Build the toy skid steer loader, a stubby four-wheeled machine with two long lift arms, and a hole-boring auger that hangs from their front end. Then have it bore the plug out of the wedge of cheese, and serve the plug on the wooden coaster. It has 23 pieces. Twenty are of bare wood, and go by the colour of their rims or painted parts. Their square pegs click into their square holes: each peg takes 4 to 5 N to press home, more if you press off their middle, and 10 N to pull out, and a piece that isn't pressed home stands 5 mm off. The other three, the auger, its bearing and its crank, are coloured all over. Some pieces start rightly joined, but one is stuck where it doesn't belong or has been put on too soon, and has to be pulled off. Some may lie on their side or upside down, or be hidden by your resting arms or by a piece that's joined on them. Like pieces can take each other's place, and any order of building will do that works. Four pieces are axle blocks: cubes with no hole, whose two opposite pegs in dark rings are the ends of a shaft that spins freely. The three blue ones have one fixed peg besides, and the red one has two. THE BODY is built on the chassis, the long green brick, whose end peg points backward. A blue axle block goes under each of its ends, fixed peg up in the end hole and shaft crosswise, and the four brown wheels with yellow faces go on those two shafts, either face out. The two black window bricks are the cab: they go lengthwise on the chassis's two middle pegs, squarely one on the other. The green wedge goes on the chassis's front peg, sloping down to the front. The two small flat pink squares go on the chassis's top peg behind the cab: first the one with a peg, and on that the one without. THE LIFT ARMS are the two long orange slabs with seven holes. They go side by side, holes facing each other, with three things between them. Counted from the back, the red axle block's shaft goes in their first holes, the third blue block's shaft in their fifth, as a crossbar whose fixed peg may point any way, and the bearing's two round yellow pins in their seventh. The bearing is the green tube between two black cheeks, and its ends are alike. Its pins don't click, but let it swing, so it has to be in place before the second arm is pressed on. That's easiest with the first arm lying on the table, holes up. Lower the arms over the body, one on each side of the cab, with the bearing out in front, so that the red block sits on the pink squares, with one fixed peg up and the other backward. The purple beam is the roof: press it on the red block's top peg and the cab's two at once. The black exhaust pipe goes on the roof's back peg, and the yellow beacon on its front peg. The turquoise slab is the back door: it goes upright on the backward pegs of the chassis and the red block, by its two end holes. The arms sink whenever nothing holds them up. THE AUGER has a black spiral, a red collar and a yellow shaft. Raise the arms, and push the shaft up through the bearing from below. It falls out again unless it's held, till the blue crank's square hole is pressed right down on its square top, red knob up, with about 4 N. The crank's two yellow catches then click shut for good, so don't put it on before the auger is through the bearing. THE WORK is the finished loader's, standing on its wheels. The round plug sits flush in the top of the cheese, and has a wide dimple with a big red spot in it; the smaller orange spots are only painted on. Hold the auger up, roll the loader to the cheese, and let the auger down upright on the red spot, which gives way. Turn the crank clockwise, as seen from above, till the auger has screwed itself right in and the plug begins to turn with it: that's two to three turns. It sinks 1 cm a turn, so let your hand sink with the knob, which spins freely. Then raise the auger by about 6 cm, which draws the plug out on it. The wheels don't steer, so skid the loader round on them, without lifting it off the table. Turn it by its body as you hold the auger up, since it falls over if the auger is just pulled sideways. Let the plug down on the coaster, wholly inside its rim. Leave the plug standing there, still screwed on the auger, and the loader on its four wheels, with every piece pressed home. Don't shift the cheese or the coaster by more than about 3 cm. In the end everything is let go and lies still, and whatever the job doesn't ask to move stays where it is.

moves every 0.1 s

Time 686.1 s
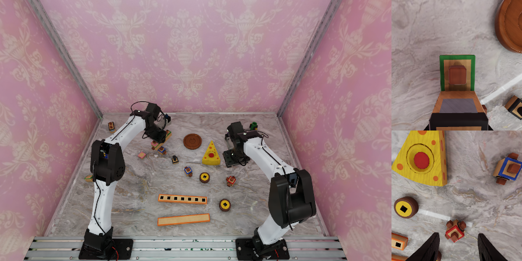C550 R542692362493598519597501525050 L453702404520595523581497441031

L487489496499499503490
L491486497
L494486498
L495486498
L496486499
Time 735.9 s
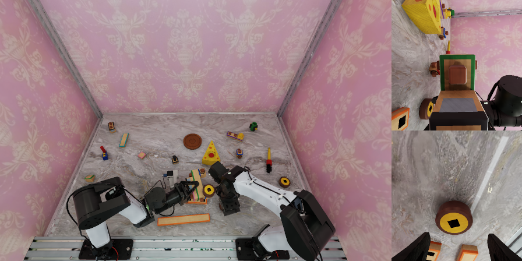C550 R530708319496600495528497404074 L502690335586509550510400501031

R507497509505502496500
R507496508505502496500
R507496508505502496500
R507496508504502496500
R506496507504502497500
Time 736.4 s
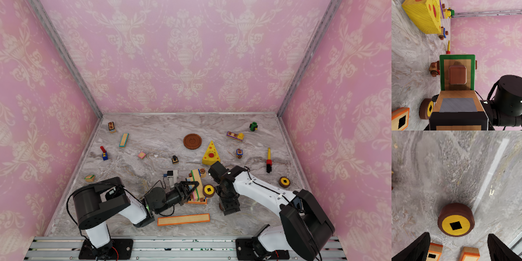C550 R531708320498600497528498404074 L502690335586509550510400501031

R505496505503502498500
R503496504502502499500
R501496503
R499496502
R499496501
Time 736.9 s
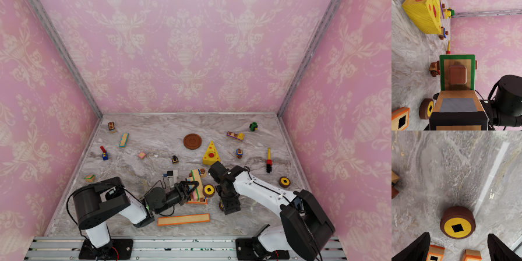C550 R532708320500600499527499404074 L502690335586509550510400501031

R499497501
hold
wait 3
R499506500
R499511500
R499515500
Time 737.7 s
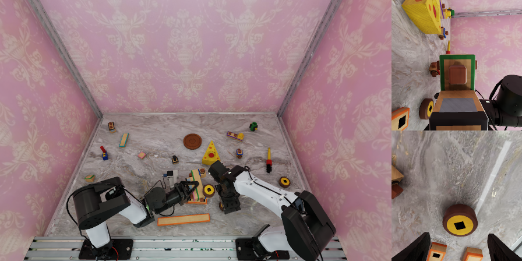C550 R531707321499600501527501404074 L502690335586509550510400501031

R500518498
R502519496
R502518496
R501517497
R502518497
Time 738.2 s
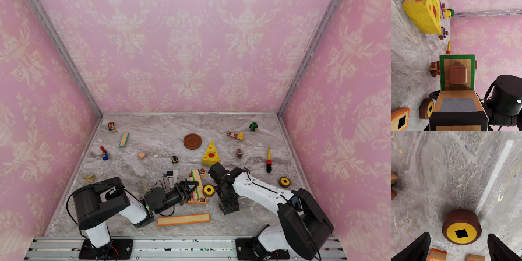C550 R531711321499600501526501404074 L502690335586509550510400501031

R502516496
R502514496
R502511496
R502510496
R503509495
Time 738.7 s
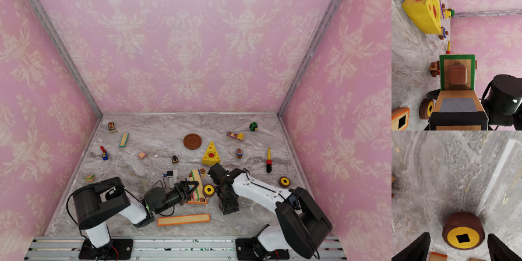C550 R531713322499600501526502404074 L502690335586509550510400501031

R503509495497500498500
R503508495
R501505497
R500502499
hold
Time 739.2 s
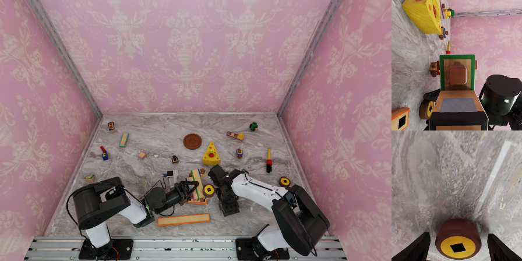C550 R532715321500600499526499404074 L502690335586509550510400501031

hold
hold
R500499500500499500466
R500499500500499500466
R500499500500499500482
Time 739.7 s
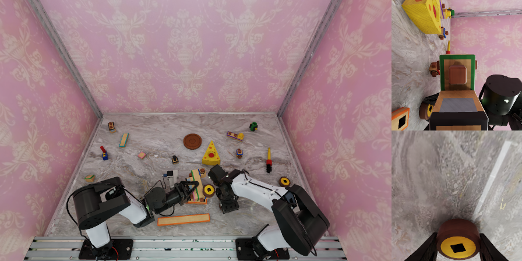C550 R532715321500600499526499404051 L502690335586509550510400501031

R500499500500499500490
R500499500500500500490
R500499500500500500490
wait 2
R500487500
R500474500
R503464494501494501490
R507458489502488502490
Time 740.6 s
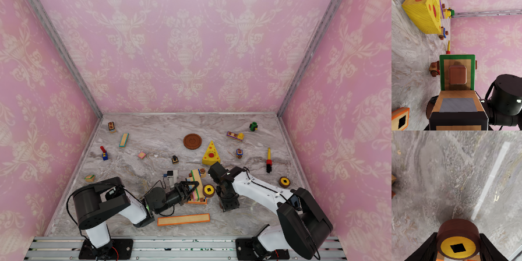C550 R531710321500600499527499404051 L502690335586509550510400501031

R513458482501483502490
R515460478500480500490
R514460479499478500490
R513459481499478500490
R510458483499478501490
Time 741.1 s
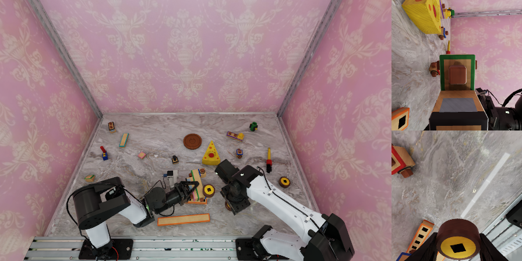C550 R536693315497600502549503413051 L502690335586509550510400501031

R509457484499478501490
R505457488499478501490
R502456491499477501490
R494460500500477501490
R488465506500477501490
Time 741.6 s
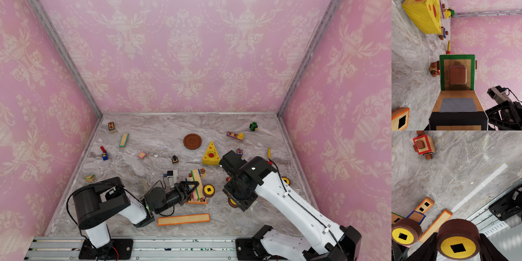C550 R536676313495600503569506428051 L502690335586509550510400501031

R480476515499477500490
R475483521499478501490
R471490525500477502490
R469494527502477503490
R468497528503476504490
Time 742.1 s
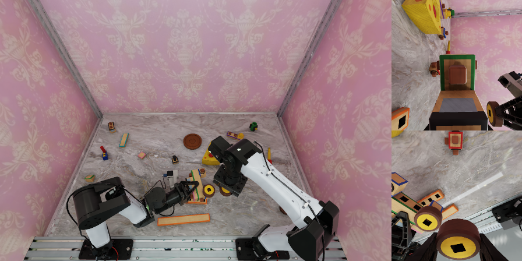C550 R527672322496600498585503447051 L502690335586509550510400501031

R466499531503476505490
R465502533504477505490
R464504533504477505490
R473502523504483505490
R475502521504483505490
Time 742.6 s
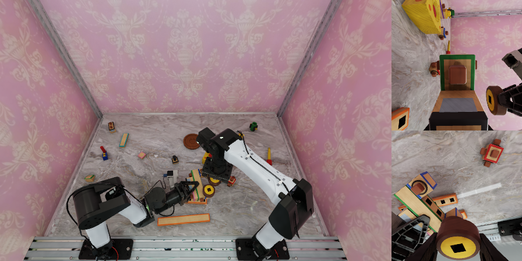C550 R518674333495600498595504469051 L502690335586509550510400501031

R476501520504484506490
R475501521504485505490
R480501516503488504490
R482501514503490504490
R483500512503491504490
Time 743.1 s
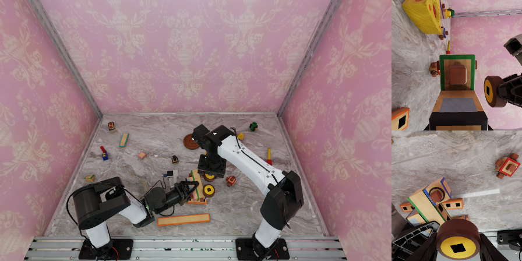C550 R513676338494600497598506481051 L502690335586509550510400501031

R483499513503491505490
R483500512503492504490
R485499510502493504490
R486499510503494504490
R485499509502493504490
